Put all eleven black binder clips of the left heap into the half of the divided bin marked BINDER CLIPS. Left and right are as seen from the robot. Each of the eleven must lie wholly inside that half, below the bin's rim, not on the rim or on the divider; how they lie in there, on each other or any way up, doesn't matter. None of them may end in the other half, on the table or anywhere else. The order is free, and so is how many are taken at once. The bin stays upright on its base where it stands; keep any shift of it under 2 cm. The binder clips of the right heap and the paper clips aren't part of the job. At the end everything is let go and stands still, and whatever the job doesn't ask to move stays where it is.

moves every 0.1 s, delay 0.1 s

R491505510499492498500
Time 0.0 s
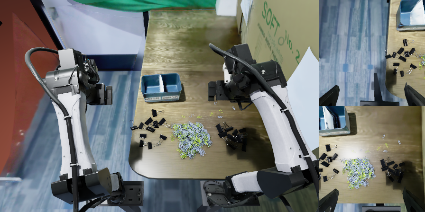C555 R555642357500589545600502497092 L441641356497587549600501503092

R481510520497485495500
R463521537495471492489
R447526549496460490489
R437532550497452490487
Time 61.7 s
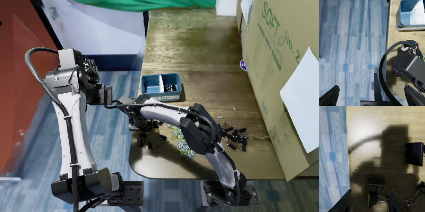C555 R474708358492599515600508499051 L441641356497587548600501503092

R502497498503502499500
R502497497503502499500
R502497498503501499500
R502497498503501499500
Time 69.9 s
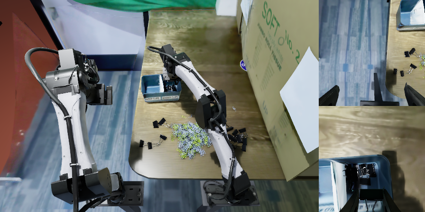C555 R515690426506587550600494499032 L441641356497587548600501503092

R500509500498500500490
R500517500497500499490
R501526500495500498490
R501534499494499497490
R501542499492499497505
R501552497490500496500
R500558496489500495507
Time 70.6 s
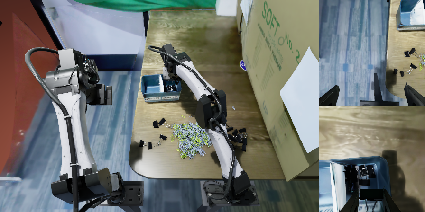C555 R516690426506586550600494498032 L441641356497587548600501503092

R500559494489499495500
R500548494490499496500
R500539494492499497500
R500538494492499497500
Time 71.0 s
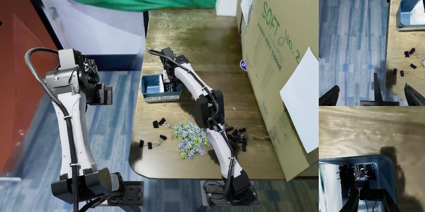C555 R516696426508588547600492499032 L441641356497587548600501503092

R500537494492499497500
R500537494492499497500
R500537494492499497500
R500533494493500497500
R500520495495500499500
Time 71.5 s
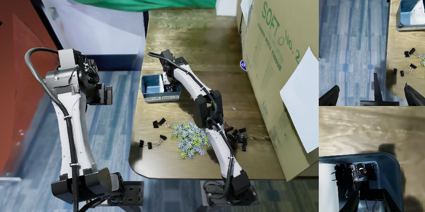C555 R516702426509590543599490499032 L441641356497587548600501503092

R499507498498500500514
R498499499500500501505
R499498500
R499498500
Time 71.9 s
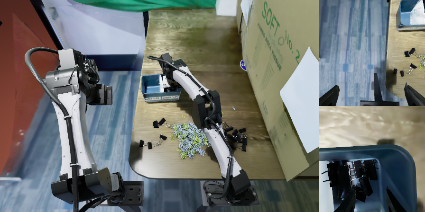C555 R516706425510591540599489500039 L441641356497587548600501503092

R499498500
R499498500
hold
R499485501503500501500
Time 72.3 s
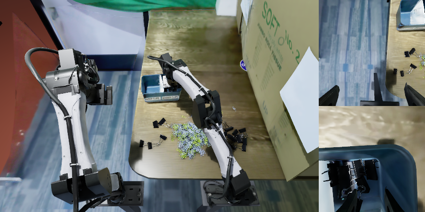C555 R516706425510591540599489500037 L441641356497587548600501503092

R498472502505500502500
R498449503509500504500
R498426504514500507500
R488407492514488505505
R480401478513476502505
R467435455505454493516
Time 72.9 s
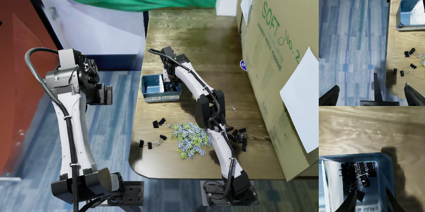C555 R515690425505587548600493503040 L441641356497587548600501503092

R452473435498436484514
R447510423493425479514
R449527421491422479508
R461535422492424482500
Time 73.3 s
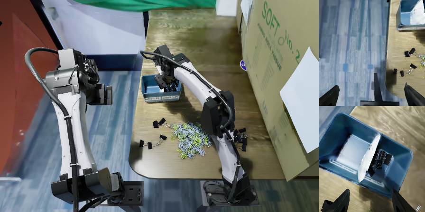C555 R503683407489590543580482557060 L441641356497587548600501503092

R468534424493426486500
R476532429493432490500
R480531434493438494500
R487523451494454497500
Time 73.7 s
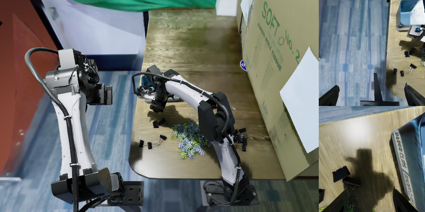C555 R494700384483597517520486597062 L441641356497587548600501503092

R491515466496468500500
R494508481498481501500
R497509486497488500500
R496505489498492501500
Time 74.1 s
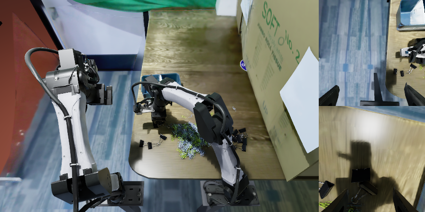C555 R492706375483598506490492599062 L441641356497587548600501503092

R496504490498495501500
R497504490498496500500
R497504491498497500500
R497503491498497500500
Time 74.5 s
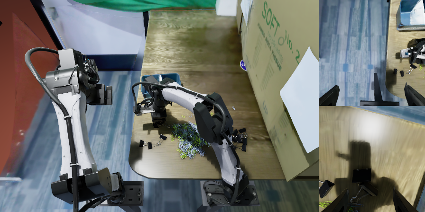C555 R492707375482598506487492599062 L441641356497587548600501503092

R497503492498497500500
R498503493
R499503495
R500502497
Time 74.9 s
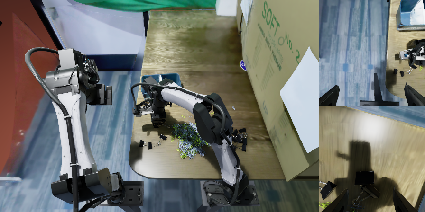C555 R491707373482598504484493599062 L441641356497587548600501503092

hold
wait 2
R501508498498498499500
R502517496497495497500
R503523495496495496500
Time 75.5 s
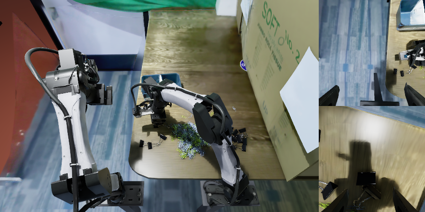C555 R491708373482598503483494598062 L441641356497587548600501503092

R504528495495496495500
R504526495495498495500
R504524495495499495500
R503516497496500497500
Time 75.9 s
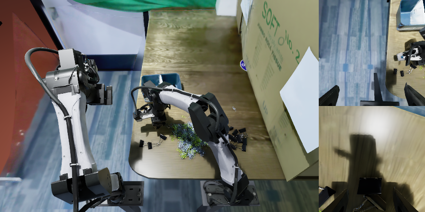C555 R492714371485599498479499598062 L441641356497587548600501503092

R501510499
R500504500
R500503501
R500503501
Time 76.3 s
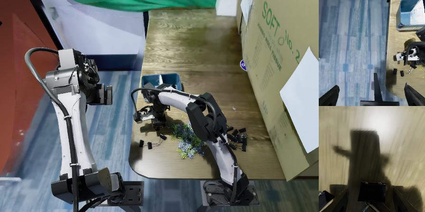C555 R492717371487599496479501598062 L441641356497587548600501503092

R500503501
R500503501
hold
R499499502
R499499502
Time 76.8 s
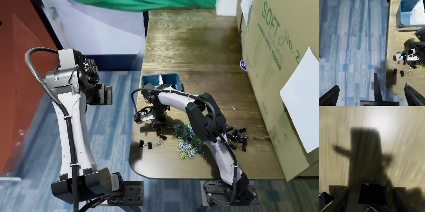C555 R492718370487599495479502598062 L441641356497587548600501503092

R499499502
R500499502
hold
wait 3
R500499501501500500460
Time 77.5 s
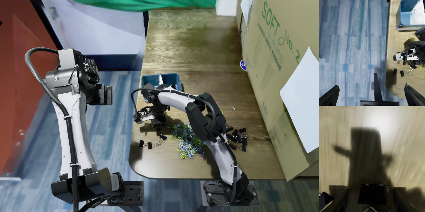C555 R492718370487599495479502598062 L441641356497587548600501503092

R500499501501500500460
R500499501501500500475
R500499501500500500475
R500500500500500500475
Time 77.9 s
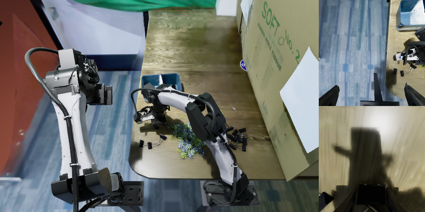C555 R492718370487599495479502598042 L441641356497587548600501503092

R497487503503500502490
R496475505505500504490
R494452510510500508490
R491429515515500512490
R492410532520502516490
R494404547523504517490
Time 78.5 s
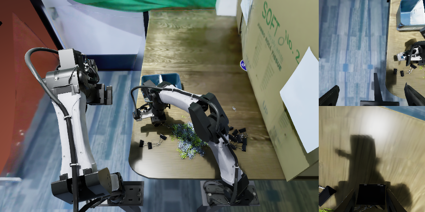C555 R490709373482598502479495598042 L441641356497587548600501503092

R504417562522506514490
R514432570521508511490
R523447575520509507490
R527462577518509504490
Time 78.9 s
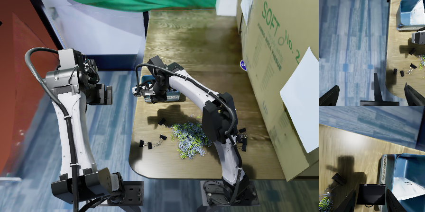C555 R490683393467591527489468594042 L441641356497587548600501503092

R534484578514510501490
R540498578512510499490
R540515567508509497490
R538526556505508495490
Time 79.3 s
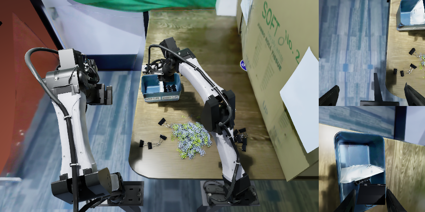C555 R501676418467583545500452588042 L441641356497587548600501503092

R525534534500505495490
R514538518497503495490
R507524506498501496490
R505509503
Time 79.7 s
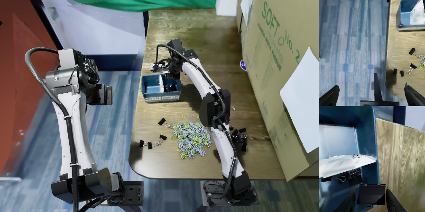C555 R508688429472585546503453588042 L441641356497587548600501503092

R505499503
R505499503
R505499502
R505498502
R504499502
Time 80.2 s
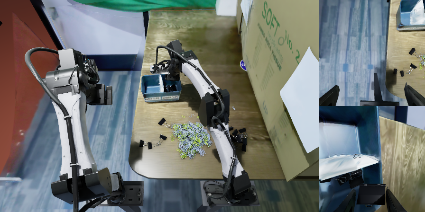C555 R508689429473585546502453588042 L441641356497587548600501503092

R504499501
R503499500
R502499500
R502497500
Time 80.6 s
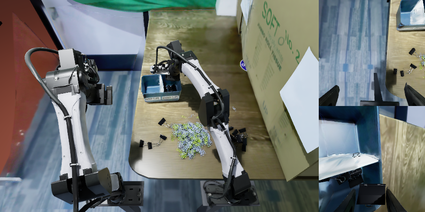C555 R509690430474585546502453588042 L441641356497587548600501503092

R501494501
R501494500
R500494500
R499494500
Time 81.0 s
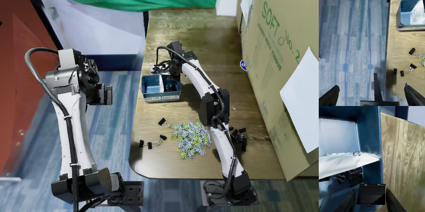C555 R509691430475585546502453588042 L441641356497587548600501503092

R499494500
R500504500499500500490
R500513500497500499490
R500524500496500498490
R500533500494500498490
R501543500493500497490
R501550499492500497490
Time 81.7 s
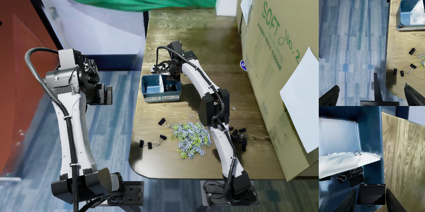C555 R509692429475586545502454589042 L441641356497587548600501503092

R501550499492500497507
R501550497491500497500
R501544497492500497500
R501537497493500497500
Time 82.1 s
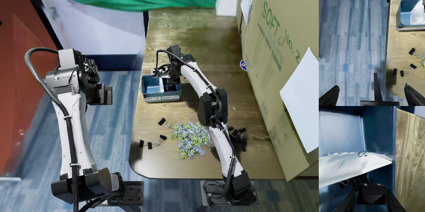C555 R510699429477588541502458591042 L441641356497587548600501503092

R500526498495500498500
R500521499496500499500
R500519500497500499500
R500520499497500499500
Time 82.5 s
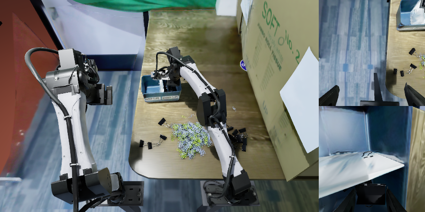C555 R510702429477589539501460592042 L441641356497587548600501503092

R500518499497500499500
R500513499
R499507500499500500514
R499500500500500500505
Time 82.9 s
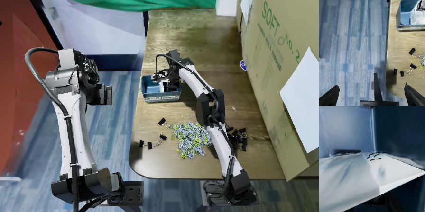C555 R510707429479591536501463593044 L441641356497587548600501503092

R499497501
R499496501
R499498500
hold
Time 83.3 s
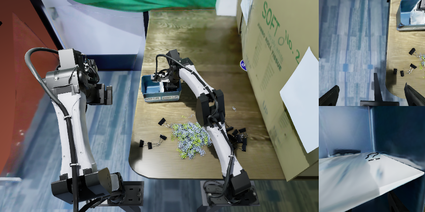C555 R510706429478590537501462593047 L441641356497587548600501503092

R500502498
R500489500502500501500
R499475501504500502500
R499453501508500504500
R499430502512500505500
R493408491513504509500
R487396481512507513500
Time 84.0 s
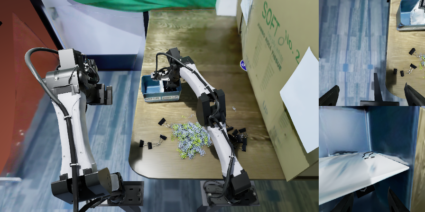C555 R510700429477589540502459591047 L441641356497587548600501503092

R479421459502515515507
R470455441492520516507
R466495427483524515508
R470517424478527513500
